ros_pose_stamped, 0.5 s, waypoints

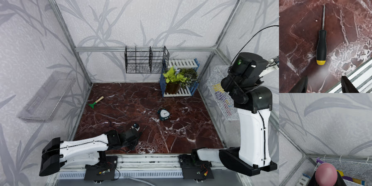R 239 -420 579, 54 -84 -6, -74 -44 -50, 24. L 114 99 86, 32 -33 -89, -56 -82 10, 56. Camera -140 54 874, 65 0 -76, -1 -100 -1
right_pose: {position: {x: 0.2389, y: -0.4204, z: 0.5793}, orientation: {x: 0.525, y: -0.503, z: 0.668, w: 0.160}}
right_gripper: {position: 0.0244}
left_pose: {position: {x: 0.1142, y: 0.0987, z: 0.0859}, orientation: {x: 0.931, y: -0.277, z: 0.207, w: 0.114}}
left_gripper: {position: 0.0555}

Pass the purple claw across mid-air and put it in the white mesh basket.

right_pose: {position: {x: 0.2495, y: -0.4395, z: 0.5595}, orientation: {x: 0.552, y: -0.485, z: 0.636, w: 0.236}}
right_gripper: {position: 0.0000}
left_pose: {position: {x: 0.1238, y: 0.0937, z: 0.0784}, orientation: {x: 0.914, y: -0.305, z: 0.250, w: 0.097}}
left_gripper: {position: 0.0549}
